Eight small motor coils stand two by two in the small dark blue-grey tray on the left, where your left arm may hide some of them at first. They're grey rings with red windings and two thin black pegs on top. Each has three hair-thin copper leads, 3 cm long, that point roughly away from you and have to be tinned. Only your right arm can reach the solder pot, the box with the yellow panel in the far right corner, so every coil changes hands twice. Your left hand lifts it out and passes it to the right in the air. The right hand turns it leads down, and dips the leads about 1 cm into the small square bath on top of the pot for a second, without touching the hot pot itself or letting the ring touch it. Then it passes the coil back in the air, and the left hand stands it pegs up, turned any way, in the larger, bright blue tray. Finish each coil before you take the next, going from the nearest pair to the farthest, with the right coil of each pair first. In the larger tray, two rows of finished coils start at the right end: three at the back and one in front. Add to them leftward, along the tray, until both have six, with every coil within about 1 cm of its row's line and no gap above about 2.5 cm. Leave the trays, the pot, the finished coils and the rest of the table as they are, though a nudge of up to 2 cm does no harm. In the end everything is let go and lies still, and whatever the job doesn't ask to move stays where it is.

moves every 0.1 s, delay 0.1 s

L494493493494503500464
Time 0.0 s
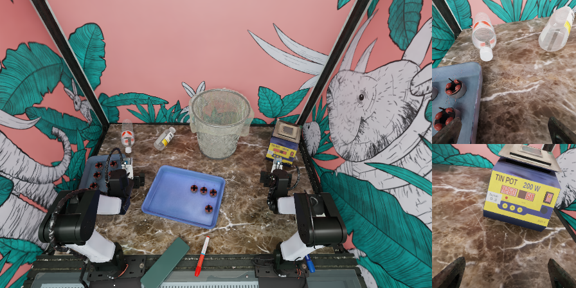C551 R577710376524544586597485480091 L406712374485546588598516509091

L487487486487507500464
L482483481482510501481
L484483481479514501500
L490498476473518500500
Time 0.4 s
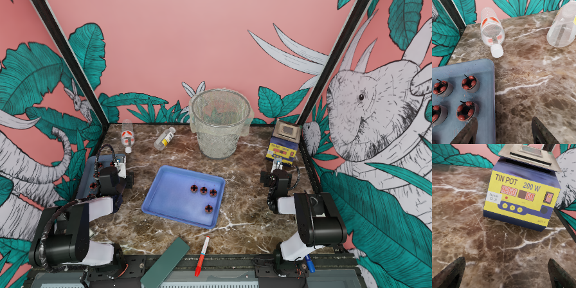C551 R577710376524544586597485480091 L399707370485553584598517507055

L492510469468520499500
L493512466467520498500
L494508465469520498500
L494508465470520497500
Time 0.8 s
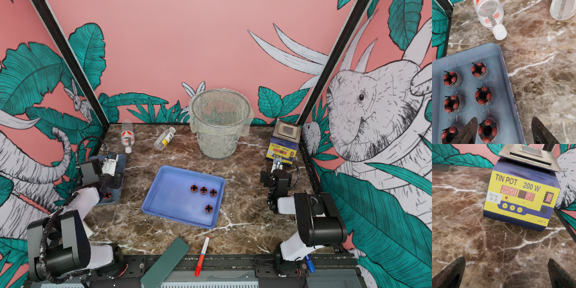C551 R577710376524544586597485480091 L392705364494573569598517491055

L494511464469520497500
L495512464470519496500
L497510466474518496500
L500508470478516496500
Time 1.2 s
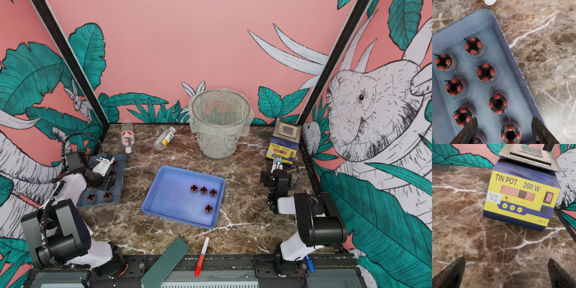C551 R577710376524544586597485480091 L386706357502588547595512473055

L502508474483513496500
L503508480486510496500
L501508483489508496500
L500506487491506497500
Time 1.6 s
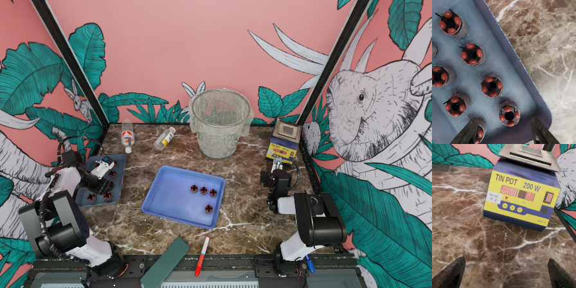C551 R577710376524544586597485480091 L385709351508594532592505461055

L498505488492505498500
L498504489492505498500
L497504490492504498500
L498502491494503499500
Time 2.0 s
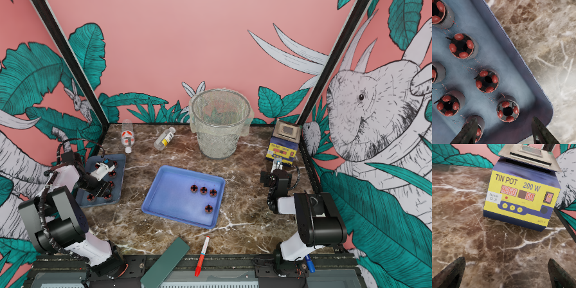C551 R577710376524544586597485480091 L384711349511596526590501457055

L500500492495502499500
L501499493496502498500
L502499494497501498500
L501498495497501498500
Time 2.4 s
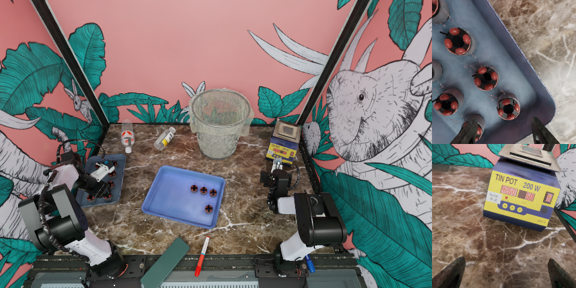C551 R577710376524544586597485480091 L383712348511597523590501456055

L501498496497501498500
L501499496
L502500497
L502501497
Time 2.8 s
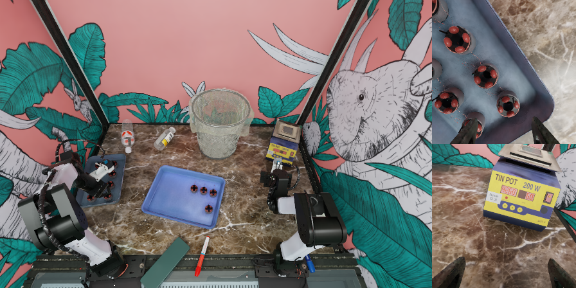C551 R577710376524544586597485480091 L383711347512597521589499455055

hold
hold
hold
hold
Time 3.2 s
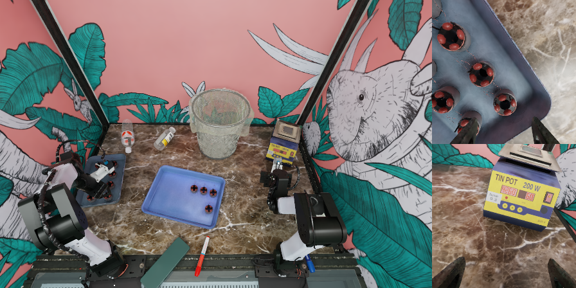C551 R577710376524544586597485480091 L384711347513597520589498455055

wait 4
L500503500500493501500
L500507499498487501500
L500511498497481502500
L501515496495478502500
L502521496496483502500
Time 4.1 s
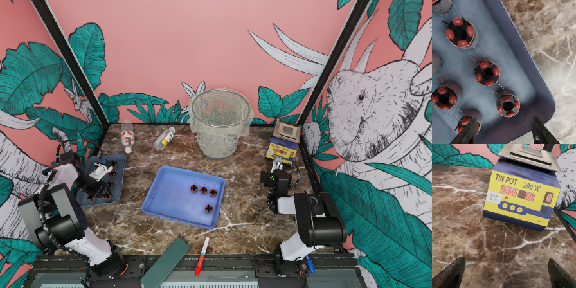C551 R577710376524544586597485480091 L383713347510597520593498464055

L501522497497488502500
L500523497498493502500
L500521498499496502500
L501518499499497502500
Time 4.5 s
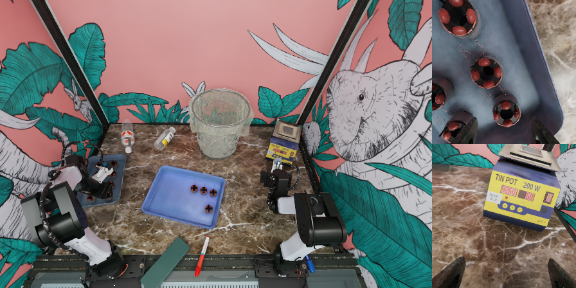C551 R577710376524544586597485480091 L383718346508598519597497474055

L501514499
L501514499
L502514497
L503516496
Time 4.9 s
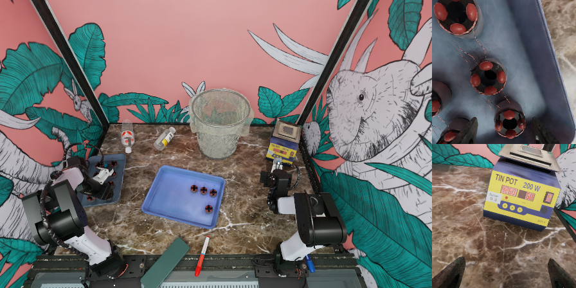C551 R577710376524544586597485480091 L382720347507598520597498476055

L503515496
L503512496
L503509497
L503507496
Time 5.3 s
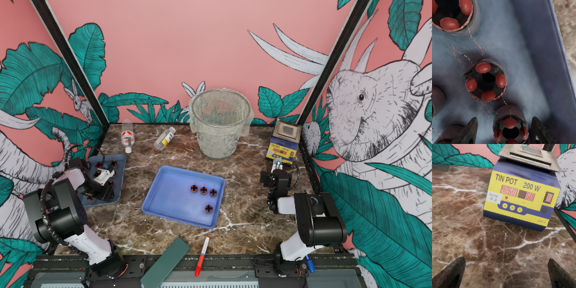C551 R577710376524544586597485480091 L382723347507598520597498476055

L504507496
L504507495
L504507494
L503506495
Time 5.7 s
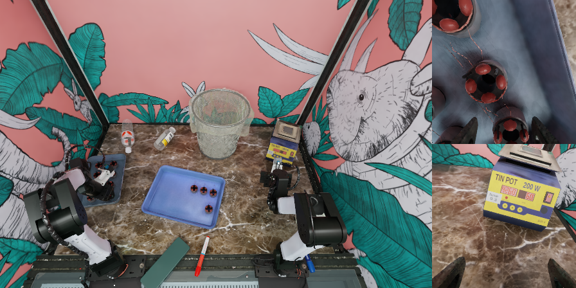C551 R577710376524544586597485480091 L383724347506598519597499476055

L501503498
hold
hold
L500500500500500500467
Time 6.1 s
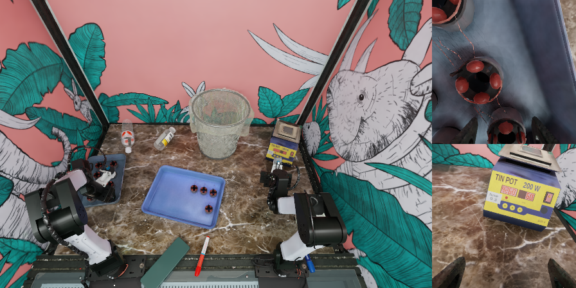C551 R577710376524544586597485480091 L383725346505598518597499477055

L500500499500501500467
L500500499500501500483
L500500499500501500488
L500500499500501500488
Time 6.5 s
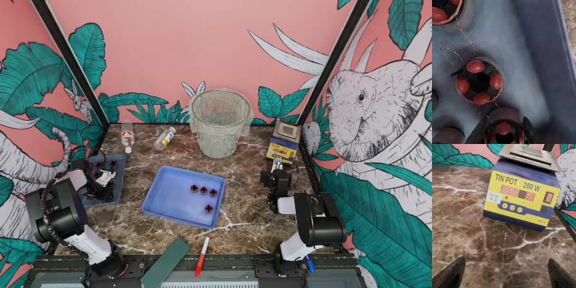C551 R577710376524544586597485480091 L383725346505598518597499477035

L500500499500500500488
R487485498502492501489 L500481499
R473471495503484502489 L500462499
R464464493504479503494 L510451501499500496490
R459467493504478503500 L517444507500500493490
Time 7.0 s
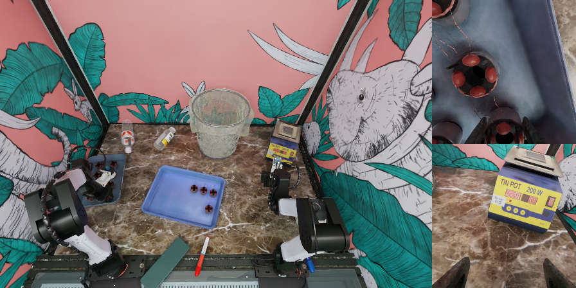C551 R574705375518542589598487486080 L384722345506599516597497477035

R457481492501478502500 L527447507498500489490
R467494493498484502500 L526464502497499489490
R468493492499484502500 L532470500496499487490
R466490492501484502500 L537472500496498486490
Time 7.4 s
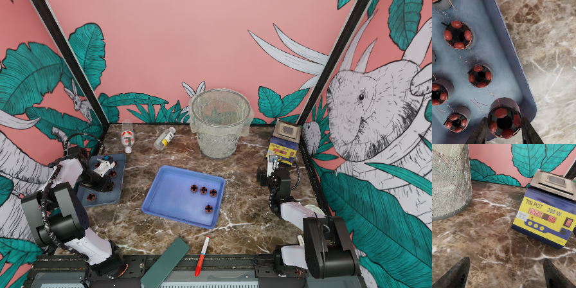C551 R564698374501540592599490503080 L388709348511598515597492476028

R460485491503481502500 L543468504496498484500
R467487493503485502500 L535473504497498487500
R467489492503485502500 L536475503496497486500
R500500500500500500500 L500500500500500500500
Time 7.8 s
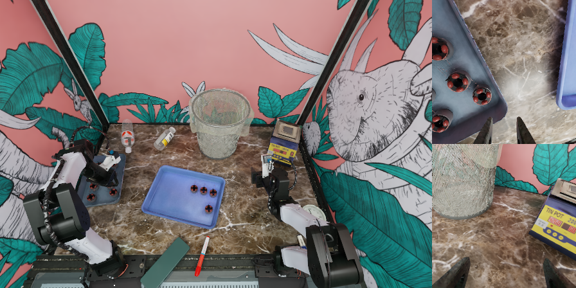C551 R556695372488538592598491516080 L397702350520597513595484475023

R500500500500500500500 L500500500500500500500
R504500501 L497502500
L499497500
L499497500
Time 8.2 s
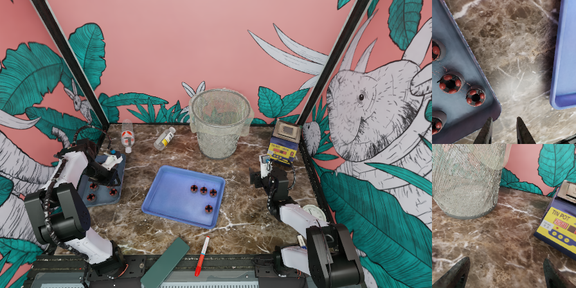C551 R553695372485538591598492520080 L399702350522597512595481476023

L487501500502495503523
L475505500504491507523
L471513499506487509513
L473514501507487510500
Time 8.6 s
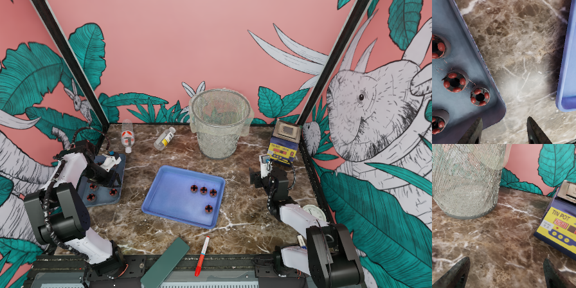C551 R553695372485538591598492520080 L396705349519597513596483479045

L478510504508488510500
L482507508508490509500
L484505509508491508500
L487503508507492506500
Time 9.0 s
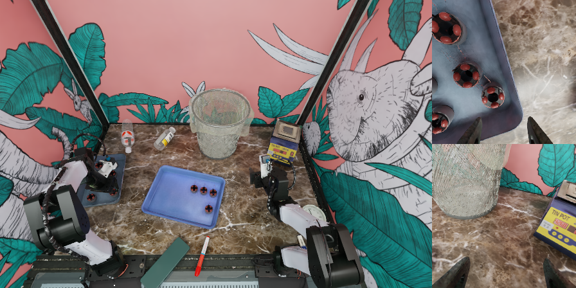C551 R554695372485538591598492520080 L392711348511598516599491488046

L489501507506493505500
L490500507506494505500
L491500506506495505500
L491500505505495504500
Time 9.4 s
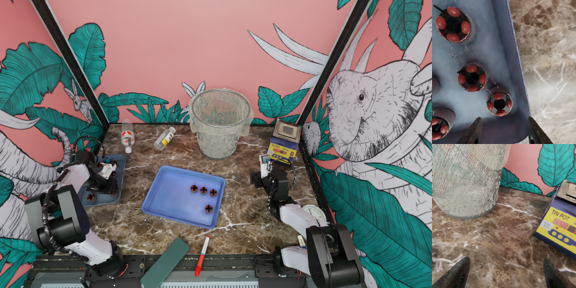C551 R554695372485538591598492520080 L390714349507598519600495492046

L492498506505495504500
L493495506505496503500
L494494505504497502500
L495493504504498502500
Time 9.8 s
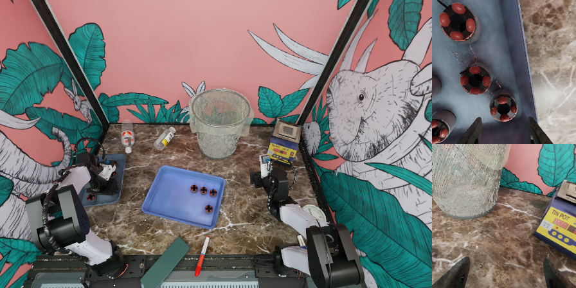C551 R554695372485538591598492520080 L389717349504598521600497494046

L495492504503498502500
L496493503503498502500
L496493503503498501500
L497495502
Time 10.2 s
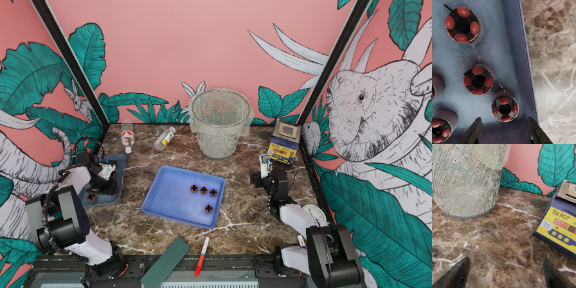C551 R554695372485538591598492520080 L389716349502597522600499495046

L498497501
hold
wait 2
L501508501
L501515501
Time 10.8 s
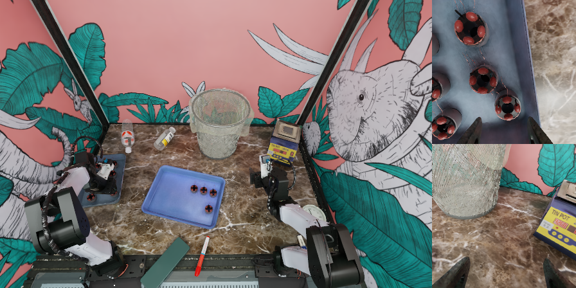C551 R554695372485538591598492520080 L388715350502597524600499496046

L502520501
L502521500
L502519501
L502516501
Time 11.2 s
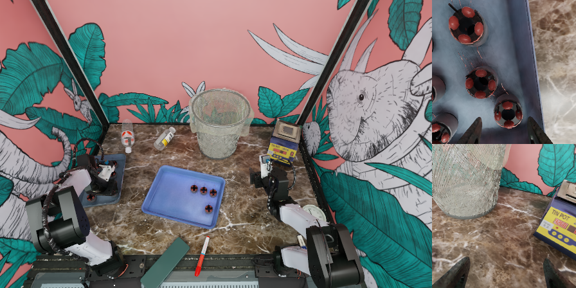C551 R554695372485538591598492520080 L388718350501597525600500497046

L502515501
L502516500
L503518499
L503518498497501499500
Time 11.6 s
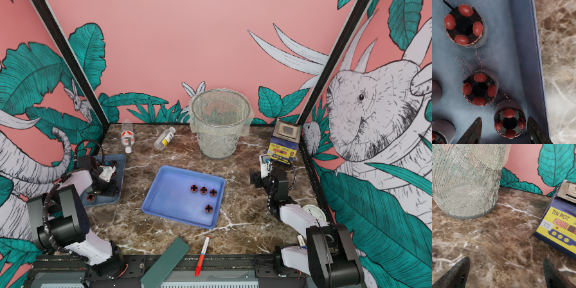C551 R554695372485538591598492520080 L388721350501597526600500497046

L502516499497501499500
L502512499
L502509499
L503508498
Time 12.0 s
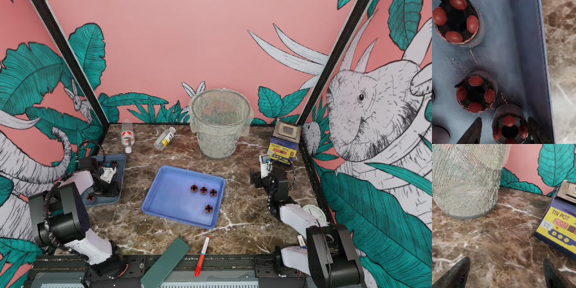C551 R554695372485538591598492520080 L388723350501597525600500497046

L503508498
L503508498
L502508498
L501505497
L501503498
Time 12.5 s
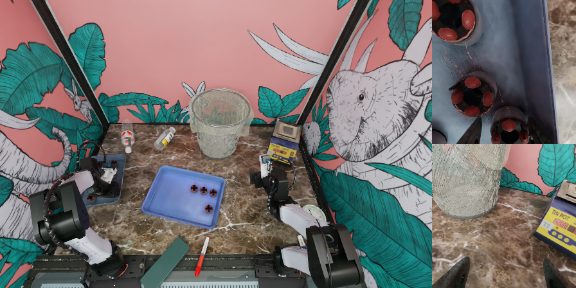C551 R554695372485538591598492520080 L388724350502597524600499497046

hold
hold
hold
L501500500500500500476
L500500500500500500476
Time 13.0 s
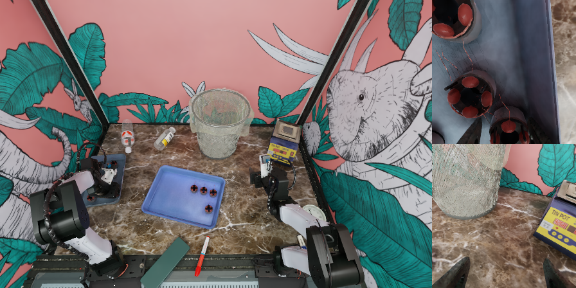C551 R554695372485538591598492520080 L388725350502597523600499497041

L500500500500500500487
L500500500500500500488
L500500500500500500488
hold
R485494497501494501500 L500485500
R471489494502488502500 L500471500
R465485492503485502500 L500462500
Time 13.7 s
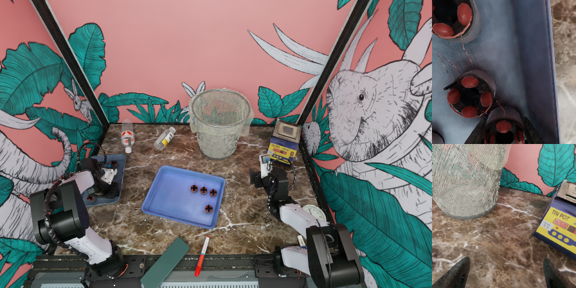C551 R553695372484538591598492521080 L388725349502597522600498497035

R457484489504482503500 L508452505501501497490
R455485488504481503500 L517450507500502493490
R454488488504480503500 L526452505498503489490
R453489488505480503500 L536457503497503485490
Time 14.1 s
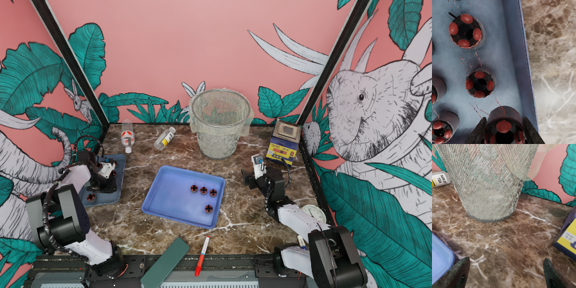C551 R542692369469536588593494535080 L389714351504598521600497495035

R453489488505480504500 L542461501496502483490
R452489488506480504500 L547464500496502482490
R452490489506480504500 L549466501495501482490
R452489490507480505500 L549468502495501481490
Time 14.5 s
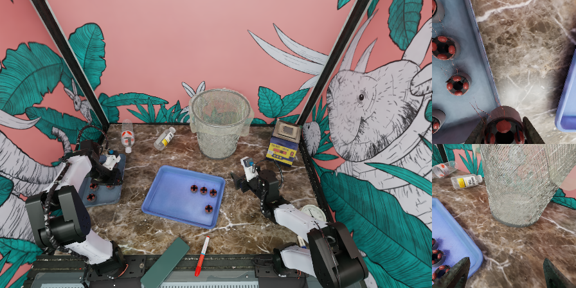C551 R529692365452535581585496552080 L400704353516597518599485492035

R452488490508480505500 L549469503495501481490
R452487489508480505500 L549471502494500481490
R452486489509480506500 L550471502494500481490
R452485489509480506500 L550471502494500481490
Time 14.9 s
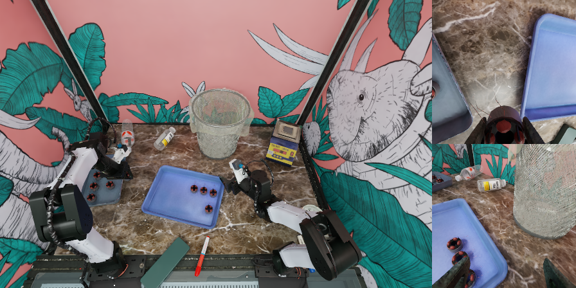C551 R515692362438532571575498566080 L413697356530594514595472490035

R452485489508480506500 L551471502494501481490
R452484489508479506500 L551471502494501480490
R452484489508479506500 L551471502494501480490
R454483491508479506500 L551471502494500480490
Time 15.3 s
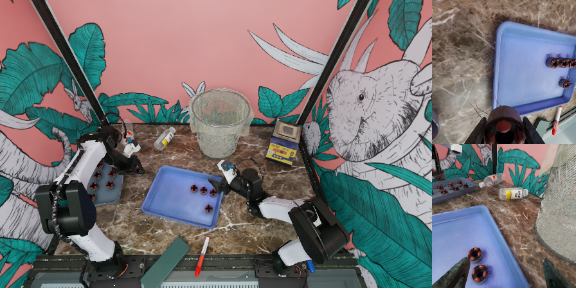C551 R502691361424526560562498579080 L427691358543590509590459489035

R454482491507479505500 L552471502494500480490
R455479492507479505500 L553471502494501480490
R468483492506484504500 L553472502494501480490
R481490490504489503500 L553472502494501480490
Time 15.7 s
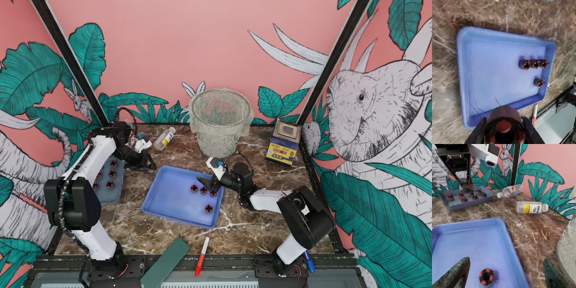C551 R489687361414520547547497588080 L441686360555584504583446489035

R492497489502494502500 L553472502494501480490
R494499491502495501500 L553473503495501479490
R495499492502496501500 L553474504495501479490
R495500492502496501500 L550475504496500480490
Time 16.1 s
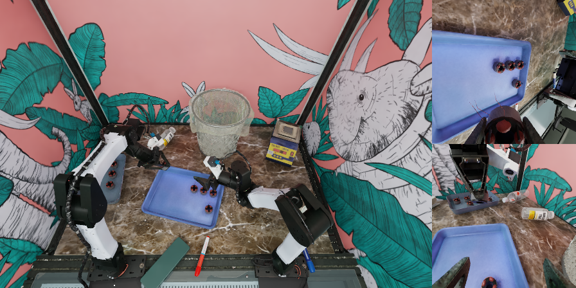C551 R486685360412518543543496590080 L455682361565576498575435490035

R496500493501497501500 L539476504497500483490
R498502495 L534479503499500486490
R500503497 L530482502500500488490
R501505498 L529485502500500489490
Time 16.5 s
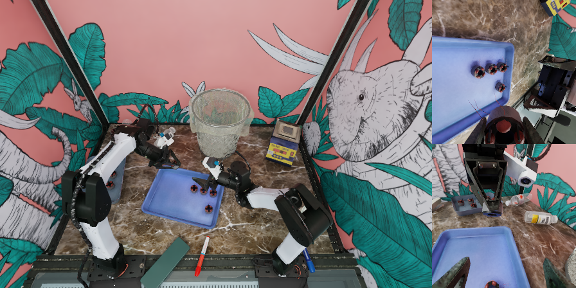C551 R485684359410516541540495591080 L466681361572569496569428492035

R501505498 L527487500499500490490
R501504499 L522489499499500491490
R501502500 L518490498498500492490
L517490498499501493490
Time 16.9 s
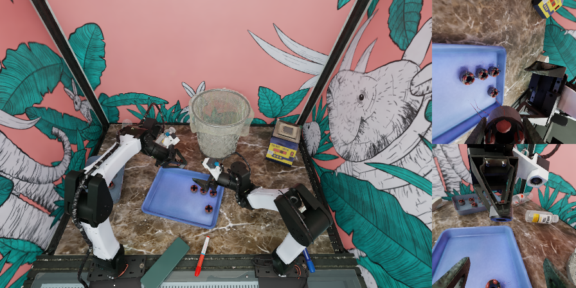C551 R485685358410516540540495591080 L472680362574567497567426492035

L516490497499501493490
L516491497499501493490
L515492497499501493490
L512490497499501493490
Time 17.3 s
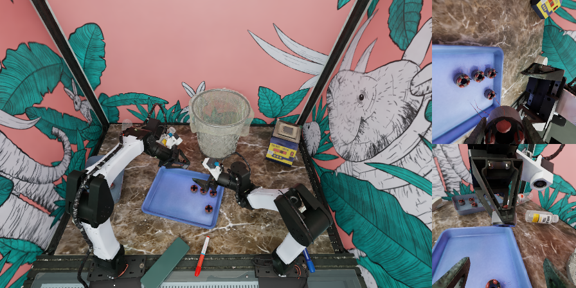C551 R485685358410516540540495591080 L475681362575566497566425493035

L510489498499502493490
L508489498500502493490
L507489498500502494490
L507489498500502494490
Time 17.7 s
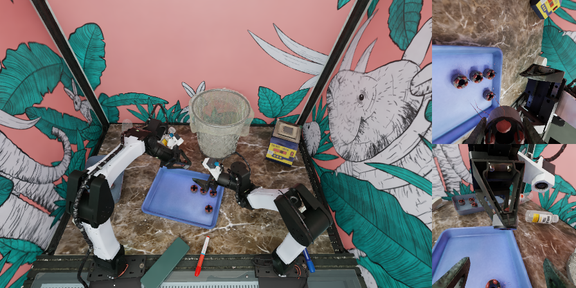C551 R485685358410516540540495591080 L476681362575566497566425493035

L507489497499502494490
L506490498500502494490
L505491499500501496490
L503493500
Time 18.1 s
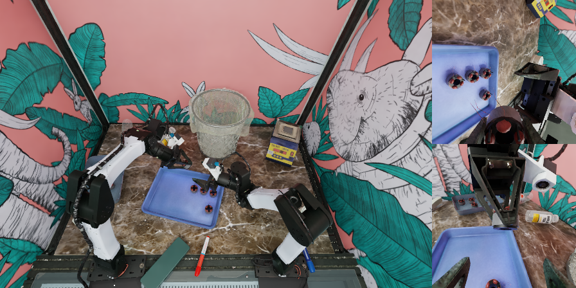C551 R485685358410516540540495591080 L477680361577563496563423493035

L502495500
L501496501
L500497502
L500497502
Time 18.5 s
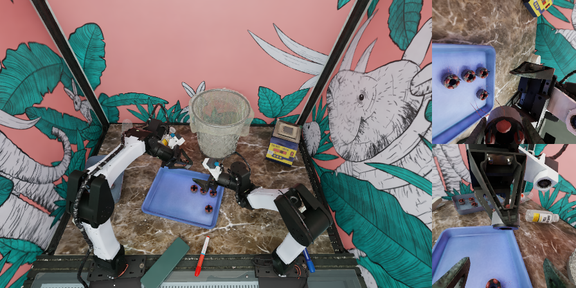C551 R485685358410517540540495592080 L478679361578562495562421494035

L499498501
hold
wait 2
L508504496
L515508494
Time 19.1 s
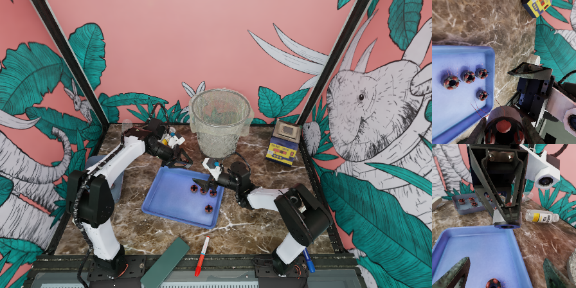C551 R485685358410517540540495592080 L478678361579562495561421493035

L519511491
L517513491
L511510494
L506505498502497501490
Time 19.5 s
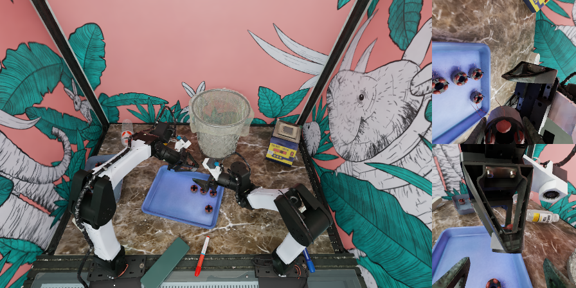C551 R485685358410517540540495592080 L485681358579561493560420493035

L503505499503497502490
L503505499503498502490
L503507498502498502490
L503508497502498502490
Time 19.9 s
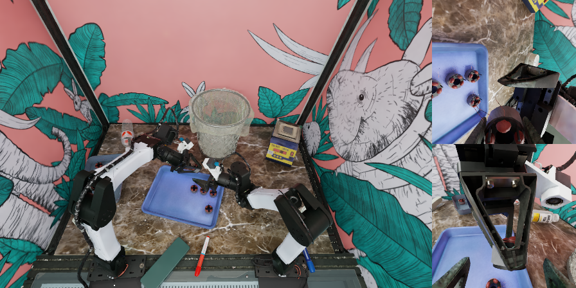C551 R485685358410517540540495592080 L487682358580560493559420493035

L502509497502498503490
L501507498502498503490
L499504499503498503490
L497503500502498502490
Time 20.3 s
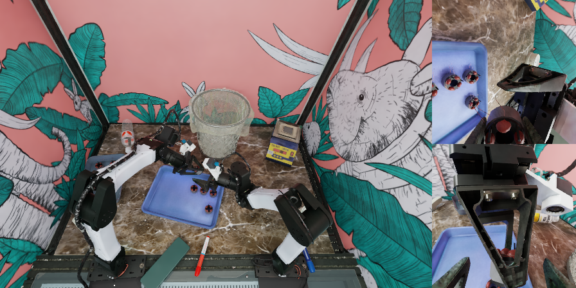C551 R485685358410517540540495592080 L489684357580560493560420493035

L496503500502498503490
L496503499502498503490
L496503500502498503490
L496502499502499502490
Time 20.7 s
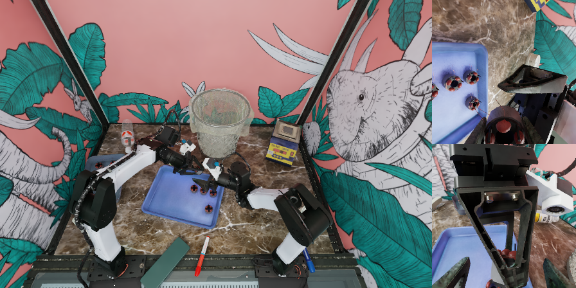C551 R485685358410517540540495592080 L489685357579561494560420493035

L498501500
hold
hold
hold
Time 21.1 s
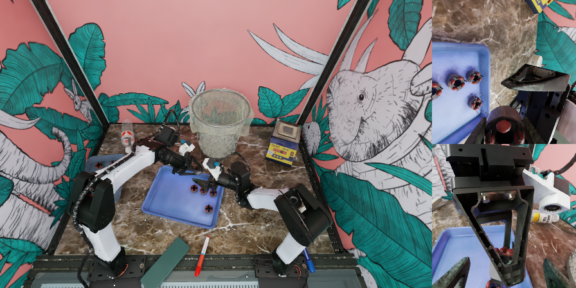C551 R485685358410517540540495592080 L488685357579562496561421493035

hold
hold
R500500500500500500460
R500500500500500500460
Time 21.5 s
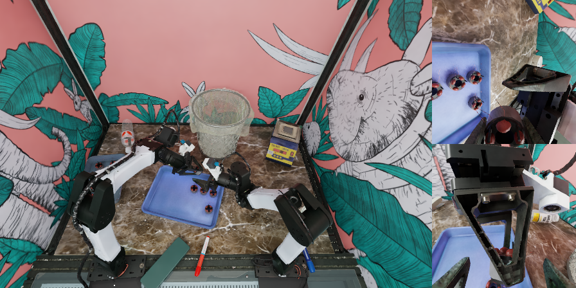C551 R485685358410517540540495591071 L488685357578562496562422493035

R500500500500500500460
R499500500500500500481
R499500499500500500488
R499500499500500500488
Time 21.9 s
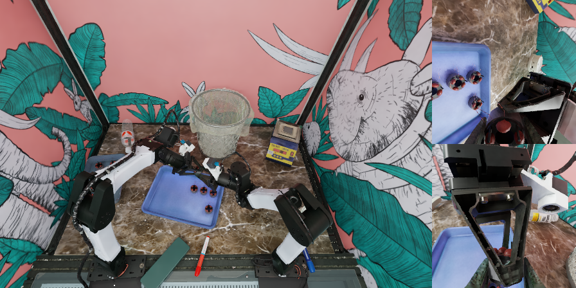C551 R485685359410517541541495591035 L488685357578562496562422493035

R499500499500500500488
L500500500500500500520
L500500500500500500520
L500500500500500500515
R499497500
